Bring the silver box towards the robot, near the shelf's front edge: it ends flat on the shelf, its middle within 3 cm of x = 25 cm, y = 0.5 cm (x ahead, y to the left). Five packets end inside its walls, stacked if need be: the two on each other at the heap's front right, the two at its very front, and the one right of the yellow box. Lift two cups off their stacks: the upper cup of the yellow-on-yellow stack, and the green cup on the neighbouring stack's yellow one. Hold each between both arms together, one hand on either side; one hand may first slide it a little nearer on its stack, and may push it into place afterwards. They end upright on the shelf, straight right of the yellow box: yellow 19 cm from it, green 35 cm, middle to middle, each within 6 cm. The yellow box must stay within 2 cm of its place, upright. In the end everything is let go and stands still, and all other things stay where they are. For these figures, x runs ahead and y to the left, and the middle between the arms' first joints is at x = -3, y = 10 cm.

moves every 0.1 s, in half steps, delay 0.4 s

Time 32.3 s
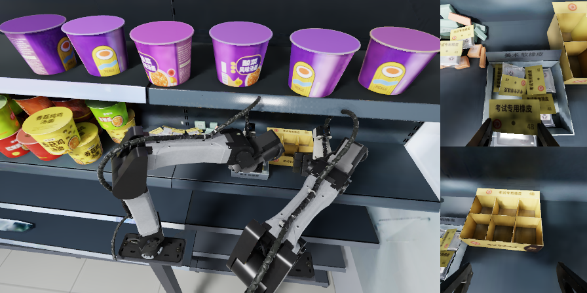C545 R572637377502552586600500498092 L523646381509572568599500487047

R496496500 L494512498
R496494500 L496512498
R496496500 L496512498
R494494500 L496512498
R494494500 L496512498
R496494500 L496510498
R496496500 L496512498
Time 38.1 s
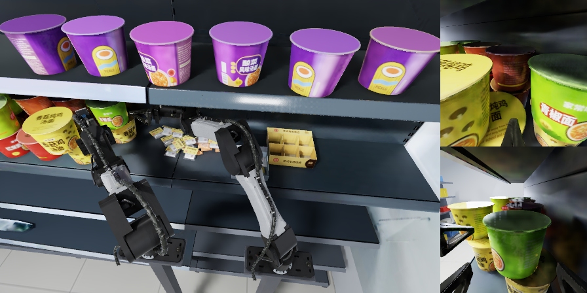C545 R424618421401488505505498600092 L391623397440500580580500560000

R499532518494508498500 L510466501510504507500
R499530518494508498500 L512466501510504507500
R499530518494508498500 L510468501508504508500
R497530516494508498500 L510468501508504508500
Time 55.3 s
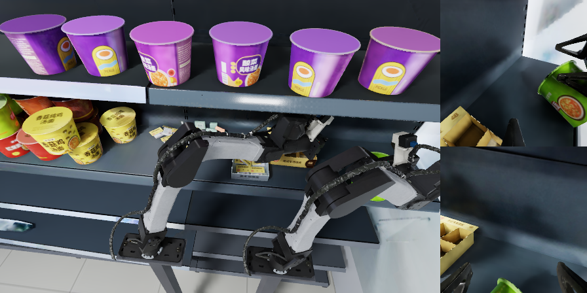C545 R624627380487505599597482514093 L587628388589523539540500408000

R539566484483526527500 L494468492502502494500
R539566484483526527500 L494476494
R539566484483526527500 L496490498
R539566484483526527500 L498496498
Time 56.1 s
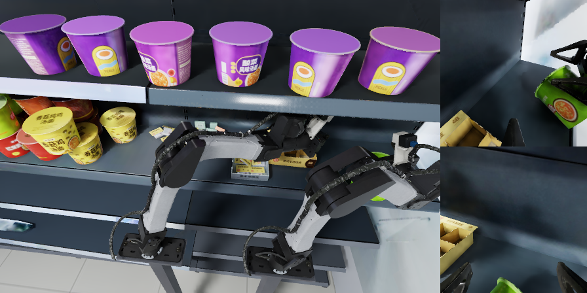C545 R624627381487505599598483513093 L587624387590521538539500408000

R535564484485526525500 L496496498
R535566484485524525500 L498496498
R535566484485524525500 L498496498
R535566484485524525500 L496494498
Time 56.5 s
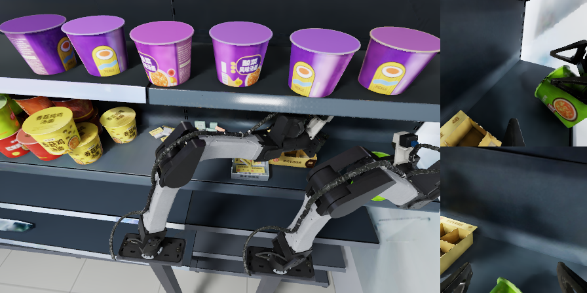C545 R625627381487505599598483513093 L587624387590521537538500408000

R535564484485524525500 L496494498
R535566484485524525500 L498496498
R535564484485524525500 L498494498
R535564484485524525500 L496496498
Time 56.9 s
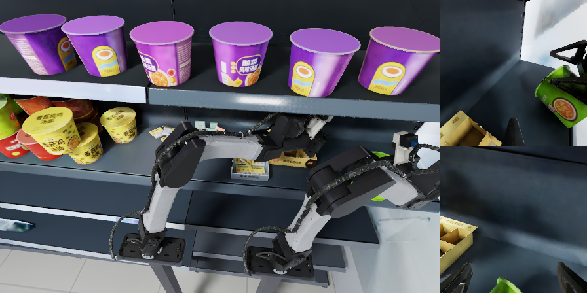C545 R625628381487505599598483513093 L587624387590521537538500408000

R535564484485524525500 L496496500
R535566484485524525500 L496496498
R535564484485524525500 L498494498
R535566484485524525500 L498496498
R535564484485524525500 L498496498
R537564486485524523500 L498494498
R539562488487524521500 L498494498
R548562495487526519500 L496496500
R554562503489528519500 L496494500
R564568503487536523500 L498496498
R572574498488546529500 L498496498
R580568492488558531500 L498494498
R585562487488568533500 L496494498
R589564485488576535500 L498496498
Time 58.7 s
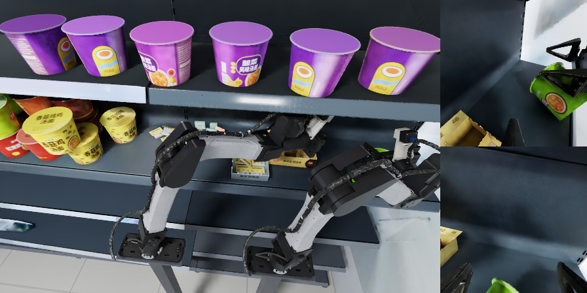C545 R630627385500504600599484500093 L587624387590521537538500408000

R563586473488574543500 L498496498
R553590475486566543500 L498494498
R543594478486558543500 L498496498
R533596484484546541500 L496496498
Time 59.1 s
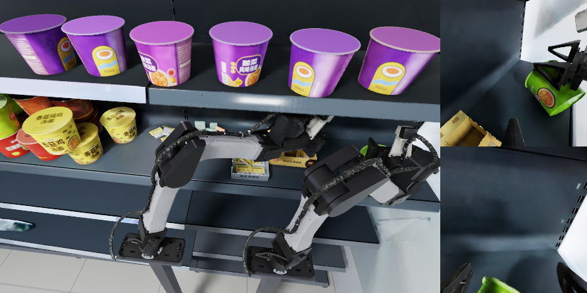C545 R636628388527504596596490473093 L587624387590521537538500408000

R523598489484538539500 L498494498
R522596499482528537500 L498496498
R523596509482520537500 L498496498
R523596511482516535500 L496494498
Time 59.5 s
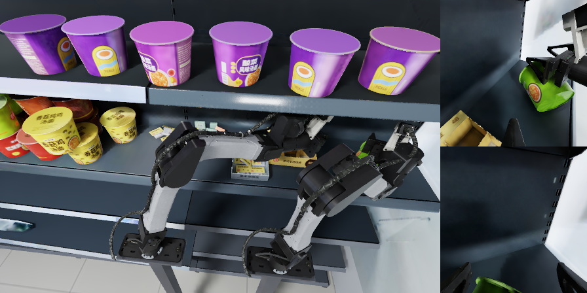C545 R639629391547504588588496453093 L587624387590521537538500408000

R521600509480516535500 L496494500
R516596503480516533500 L496496500
R514598503480516533500 L498496498
R516598503480516533500 L498494498
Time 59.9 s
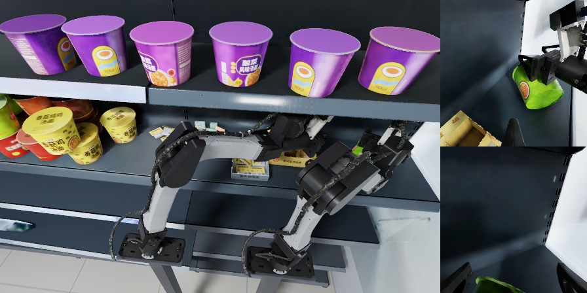C545 R639629396552505585585498448093 L587624387590521537538500408000

R518600503478516533500 L498496498
R520602499478516533500 L496496498
R522604497476514533500 L498496498
R526604493476514533500 L498496498
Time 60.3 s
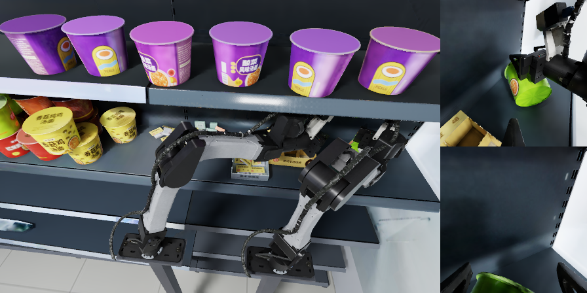C545 R638629402552505585585499448093 L587624387590521537538500408000

R528608490476514533500 L496494500
R527608485474514531500 L496496500
R527610481474514531500 L498496498
R525610477474516531500 L498494498
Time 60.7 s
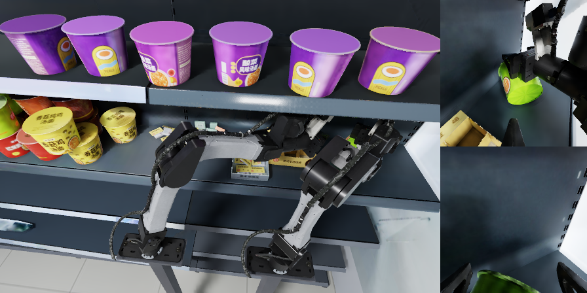C545 R637630407551506586586500448093 L587624387590521537538500408000

R525610475474516531500 L498496498
R524610471474516531500 L496496500
R524610471474514531500 L496494498
R524610471474514531500 L498496498
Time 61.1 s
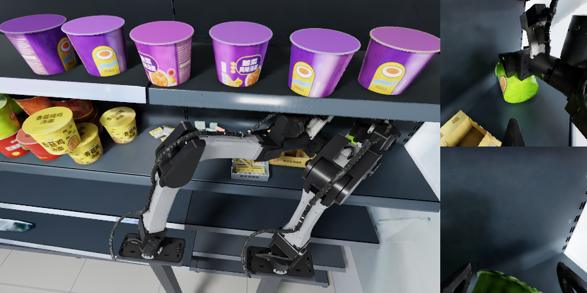C545 R637630410550506586586501449093 L587624387590521537538500408000

R524610471474514531500 L498496498
R524610469474514531500 L498496498
R524610469474514531500 L496496498
R524610469474516531500 L496496498
R524610469474516531500 L496496500
R524608469474516531500 L496496500
R524610469474514531500 L498496500
R524610469474514531500 L498496498
R524610469474514531500 L498496498
R524608469474514531500 L498496500
R524608469474516531500 L496496500
R524610469474516531500 L496496500
R524610469474516531500 L498496498
R524608469474514531500 L498496498
R524608469474514531500 L498498498
R522610469474514531500 L496496500
R524608469474514531500 L496496500
R524608469474514531500 L496496500
R524608469474516531500 L498496498
R524608469474516531500 L498498498
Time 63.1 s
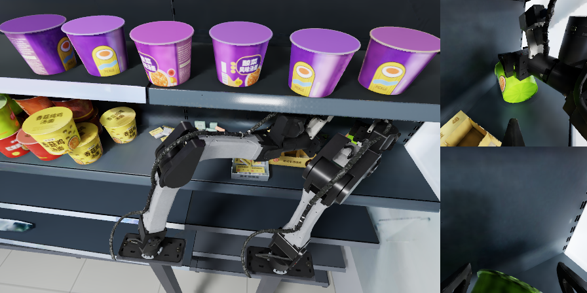C545 R638630411551507586586501449093 L587624387590521537538500408000

R524608469474516531500
R524608469474514531500
R524608469474514531500
R523586473479514525500 L478492509502502496500
R525564475485512519500 L461484516506506494500
R523546477489510513500 L438482529506508494500
R523528479492510508500 L421478548508506496500
R521502475488514505500 L415484555506504496500
R516472471484520503500 L419492548506504498500
R505488454476528509500 L432500540504506500500
R494500434475536513500 L442506533502504502500
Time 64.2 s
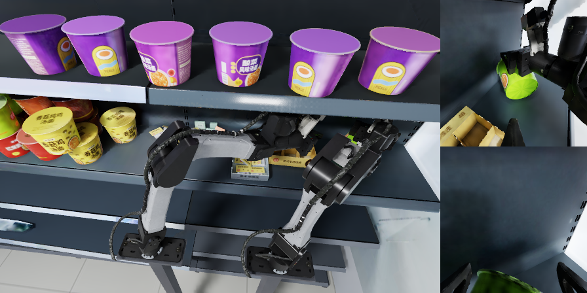C545 R638630411551507586586501449093 L580623389592519535536499407000

R489498412477548515500 L461506524
R484504399477558517500 L477506515502502502500
R480508399477560517500 L496510508500500504500
R480508399477560515500 L506520506496498506500
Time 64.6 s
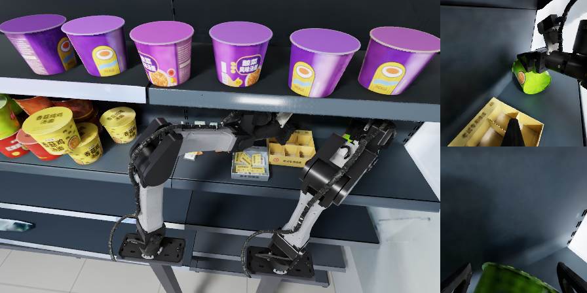C545 R634631412551515585586501449093 L566621398591517537537500407000

R480516397477558517500 L506518506496498506500
R476524393475556517500 L506518506496498506500
R472528397475550519500 L504518508496498504500
R471528401477544519500 L504516508496498504500
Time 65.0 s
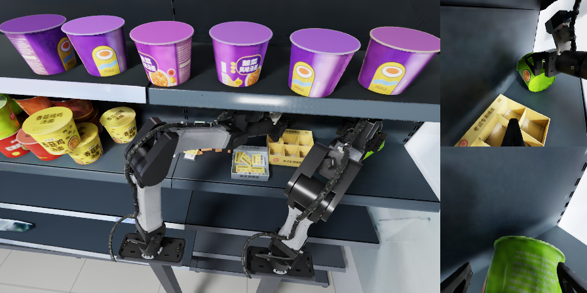C545 R624631405561528574577501437093 L562621401592517537537500407000

R496518430483536513500 L505516510496498504500
R520512459488530509500 L504516508
R555494489502522498500 L504516508498498504500
R581468514513516489500 L504516508498498504500
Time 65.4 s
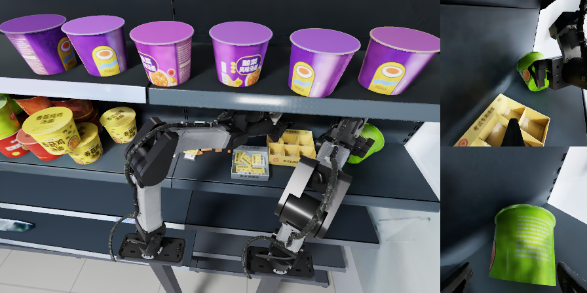C545 R614634398567542562568499427093 L562621401591517537537499407000

R579460510515514487500 L505516510496498504500
R570454500515514487500 L505516510496496504500
R540462494511508489500 L504516508496498504500
R519470489506506492500 L504516508498498504500
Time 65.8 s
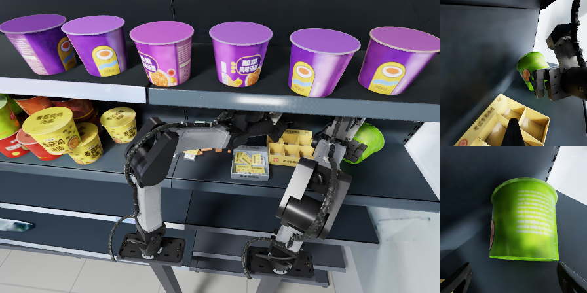C545 R612640397566551555564498424093 L562621401591517537537499407000

R517470489506506492500 L504516508
R517470489506506492500 L504516508496498504500
R517470489506506494500 L504516508496498504500
R517470489506506494500 L504516508496498504500
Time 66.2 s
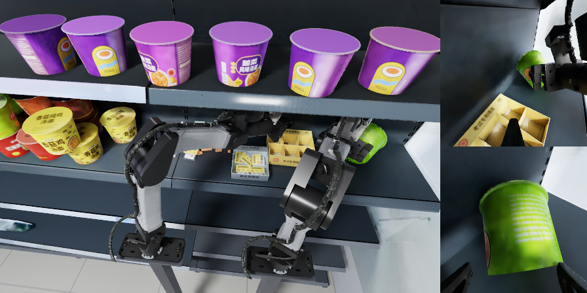C545 R618641398570549552561498421093 L562621401591517537537499407000

R519470489506506494500 L504516508498498504500
R517470489506506494500 L504516508
R519470489506506494500 L504516508498498504500
R519470489506506494500 L504516508496498504500
R519470489506506494500 L504516508496498504500
R519470489506506494500 L504516508496498504500
R519470489506506494500 L504516508
R517470489506504494500 L504516508
R517470489506504494500 L506514506
R514472491506504494500 L506512506
R512472491506504494500 L504510506
R514472491506504494500 L502506506
R514472491506504494500 L502504504
R514472491506504494500 L504504504
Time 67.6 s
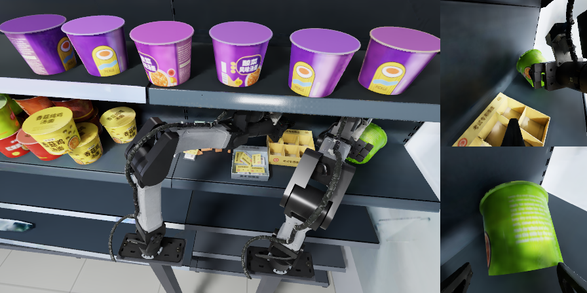C545 R618640398569549553561498421093 L562622401591518536537499407000

R512472491506504494500 L502504504
R512474491506506494500 L502504504
R512474491506506494500 L502504504
R512478491504506494500 L502504504
R512480491504506494500 L502504504
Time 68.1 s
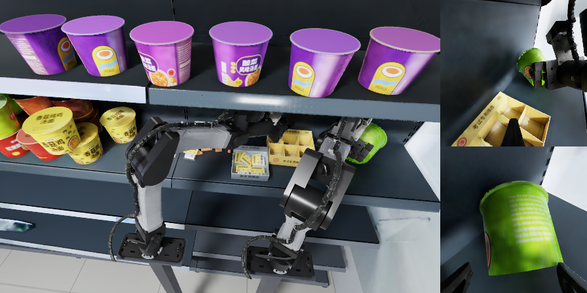C545 R618640398569549553561498421093 L562623401591519536537499407000

R512480491504506494500 L502504504
R512480491504506494500 L502504504
R511480489504506496500
R511480489504506496500
R510484491502506496500
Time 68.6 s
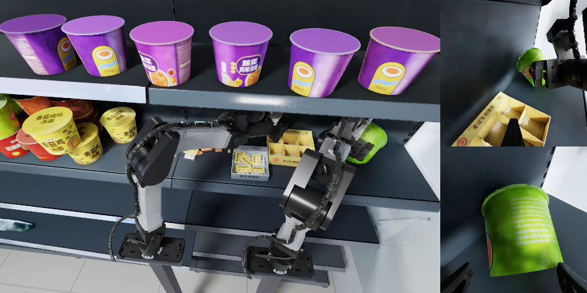C545 R618639398569548554562499422093 L562623401591519537537499407000

R509488489502506496500
R507492490500506498500
R507492490500506498500
R507494490500506498500
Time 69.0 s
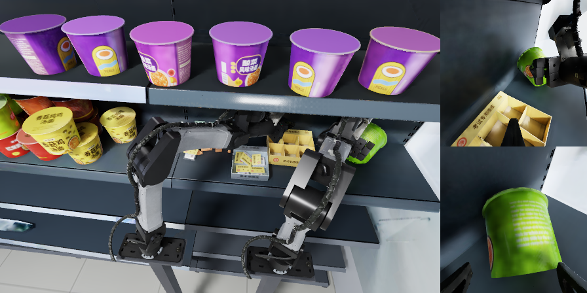C545 R618638398569547554562499421093 L563623401591520537538499407000

R507494490
R507496488
R512492493500496496500
R516490497502488496500
R522492499502484496500
R520494501502484496500
R516498503500484496500
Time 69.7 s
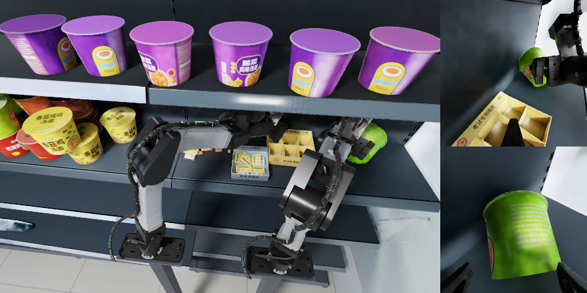C545 R619638399569546555562500422093 L563623401591519537538499407000

R516504505498484498500
R516510501498486500500
R516516499496488500500
R512532495496492502500
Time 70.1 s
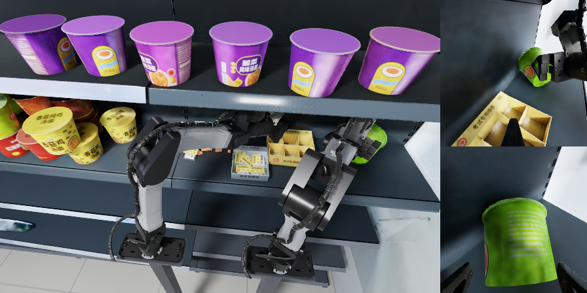C545 R622636398566544560567500426093 L563623401591520537538499407000

R510544493494494504500
R508552492494498504500
R505562488492502504500
R503564488492504504500
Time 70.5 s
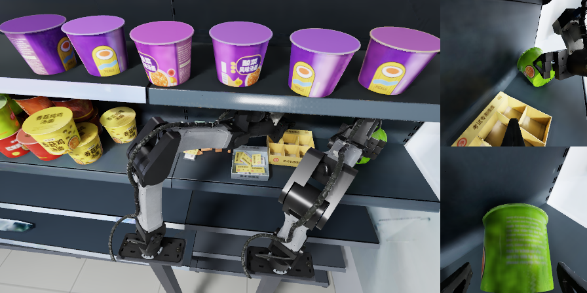C545 R624635398563543565572499431093 L563623401591520537538499407000

R503562488492504504500
R501558488492504506500
R501556486492504506500
R501538486494506506500
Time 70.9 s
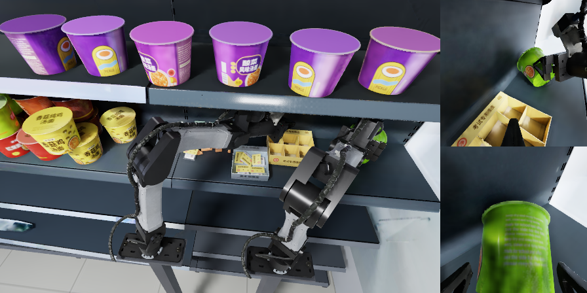C545 R624638398561543567574499433093 L563623401591520537538499407000

R499522488496508504500
R499522488494508506500
R501522486494508506500
R501522486494508506500
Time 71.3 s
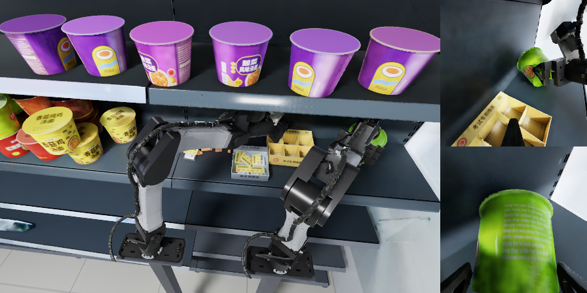C545 R624641398561543567574499433093 L563623401591520537538499407000

R501522486494508506500
R503522486494508506500
R501522486494508506500
R501522486494508506500
R501522486494508506500
R501522486494506506500
R501522486494506506500
R501522488496506506500
R501520488496506504500
R501520488496506504500
R501520488496506504500
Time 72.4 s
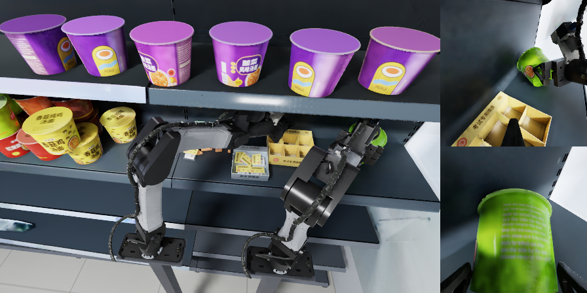C545 R624642398561543566574499432093 L563623401591520537538499407000

R501520488496506504500
R501520488496506504500
R499520490496504504500
R499518490494504504500
R500516492494502504500
R500516492494502504500
R500516492494502504500
R500516492494502504500
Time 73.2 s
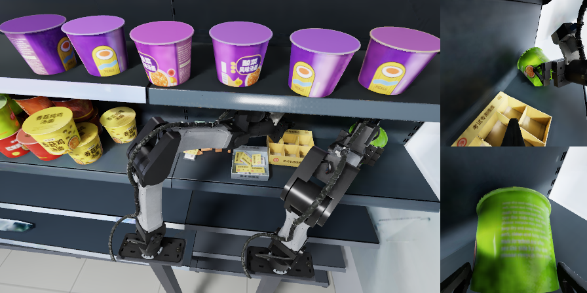C545 R624642397562543566573500431093 L563623401591520537538499407000

R500516492494502504500
R500516492494502504500
R500516492494502504500
R498516494494502504495
R498516494494502502495
R498516494494502502495
R498516494494502502506
R498516494494502502500
R498516494
R498516494
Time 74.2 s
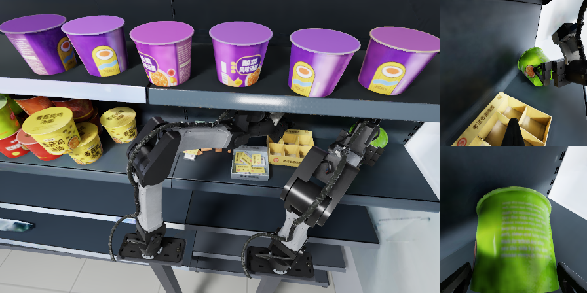C545 R625642397562543565572500431093 L563623401591520537538499407000

R496516494496496504500
R494516494496492504500
R494516492494492504500
R494516492494490502500
R492516492494490502500
R491518490494490502500
R491518490494490502500
R491518490494492502500
R492518492494492502500
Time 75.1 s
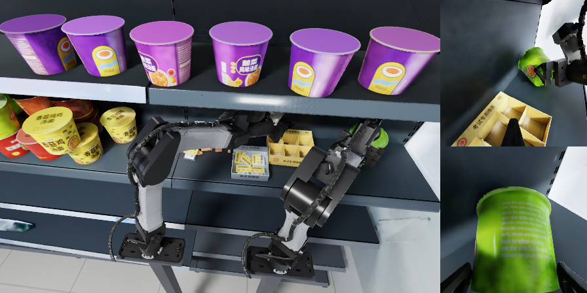C545 R625642397562544566573500431092 L563623401591520537538499407000

R492520492494492502500
R492520492494490502500
R492520492494490504500
R492520492494490504500
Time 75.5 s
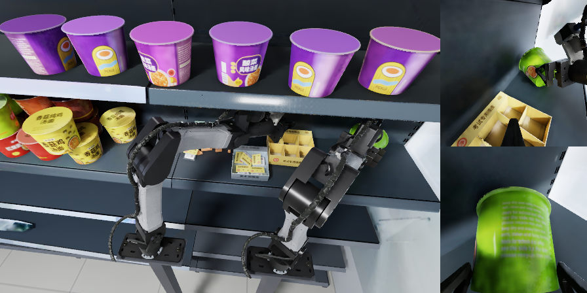C545 R625642396561543567574500433092 L563623401591520537538499407000

R492520492494492504500
R491522490494492504500
R491522490494492504500
R491522490494490504500
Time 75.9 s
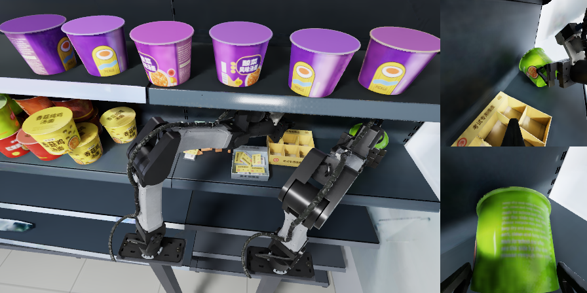C545 R625642395560543568575500434092 L563623401591520537538499407000

R492524492492490504500
R492524492492490504500
R492524492492492504500
R491524490492492504500
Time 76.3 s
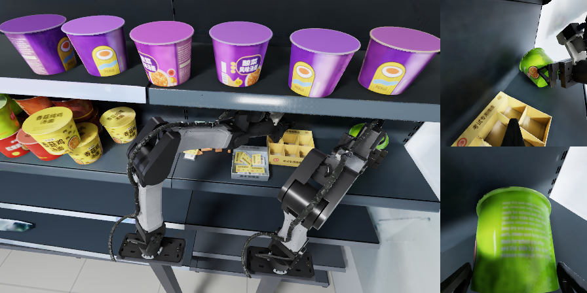C545 R625642394558543569576500435092 L563623401591520537538499407000

R491526490492492504500
R491526488492492504500
R491526488492492504500
R491528488492492504500
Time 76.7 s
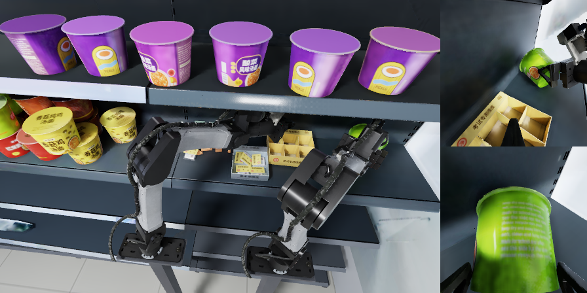C545 R625642394557543570578500437092 L563623401591520537538499407000

R491528490492492506500
R491528490492492506500
R491530488492492506500
R491530488492492506500
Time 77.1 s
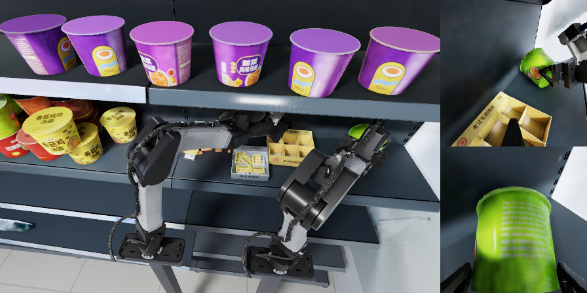C545 R625642393556543571578500438092 L563623401591520537538499407000

R491530488490492507500
R491530488490492507500
R491530488490492507500
R493528488492492506500
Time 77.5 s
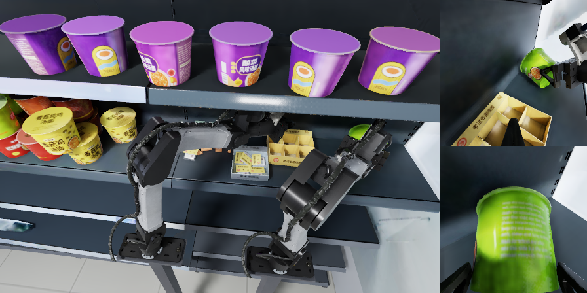C545 R625642393555543572580500439092 L563623401591520537538499407000

R493528488492492506500
R493528490492492506500
R493530490490492507500
R493528490490492505500
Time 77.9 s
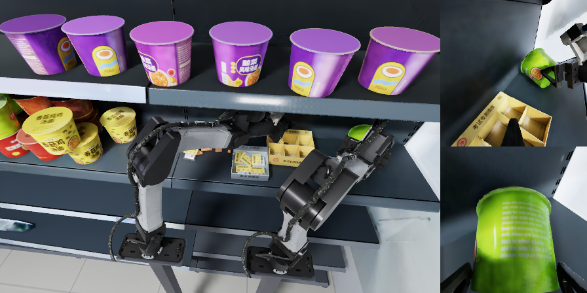C545 R625642392553543573581500441092 L563623401591520537538499407000

R493528490490494505500
R495528490492494506500
R495528488492496506500
R502522494494498504500
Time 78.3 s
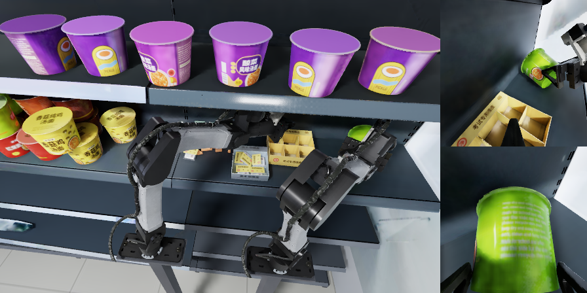C545 R625642392552543574582500443092 L563623401591520537538499407000

R506516502494500502500
R506516502494500502500
R506516502
R506516500494500502500
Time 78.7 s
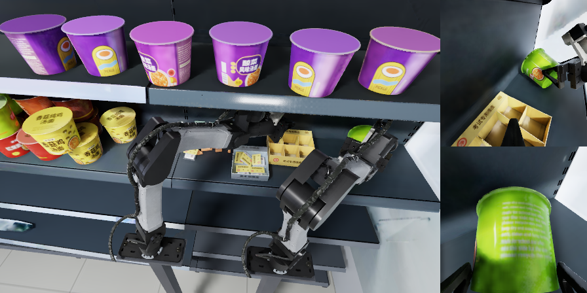C545 R625642391551543575582500443092 L563623401591520537538499407000

R506516500
R504516500
R504516500
R504516500
R502516500
R502516500
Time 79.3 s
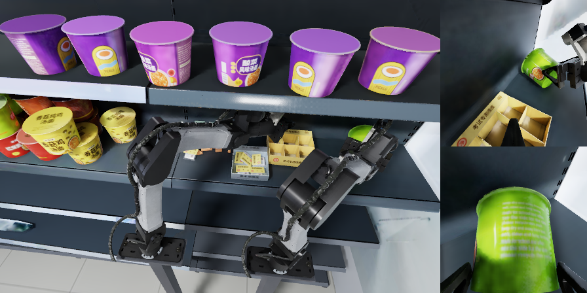C545 R626642392551543574582500443092 L563623401591520537538499407000

R502516500
R502516498
R502516498
R502516498
R502516500
R502516498
R500516498
R500516498
R500516498
R500516498
R500516498
R500516498
R498516496
R498514496
R498514496
R485516483496500506500
R472520471494498508500
R462520462496498508500
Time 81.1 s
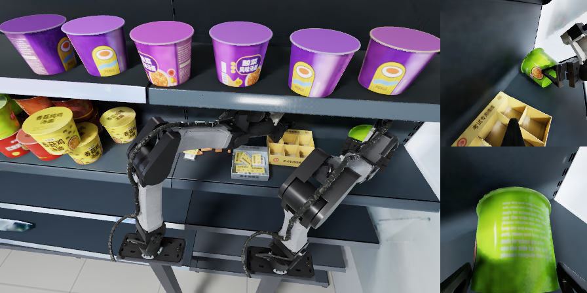C545 R626642392551543574583499444092 L563623401591520537538499407000

R453522454496498508500
R452520461498496506500
R454520466500494506500
R461510474504494502500
R465502478510494497500
R469506480512494495500
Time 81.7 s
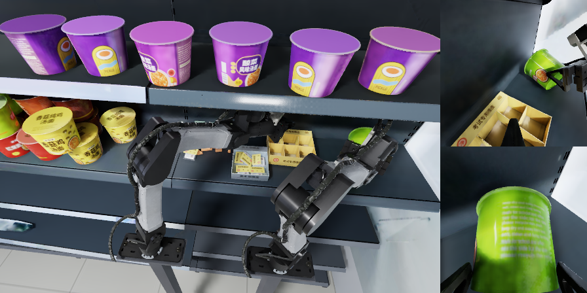C545 R623642387552543573582498443092 L563623401591520537538499407000

R471510484514494495500
R473514485514494497500
R473514485512494497506
R471516486512494499500
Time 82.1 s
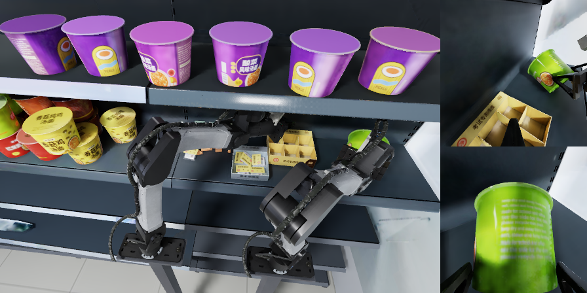C545 R620642383554540574581497442091 L563623401591520537538499407000

R471518486512494501500
R471518486512494503500
R471518488514494503500
R471520486512494503500
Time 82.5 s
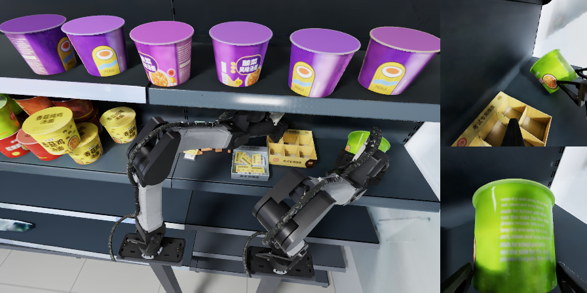C545 R618642380556533576582496442091 L563623401591520537538499407000

R471520486512494503500
R469520484512494503500
R469506488516492497506
R478472493519492489500
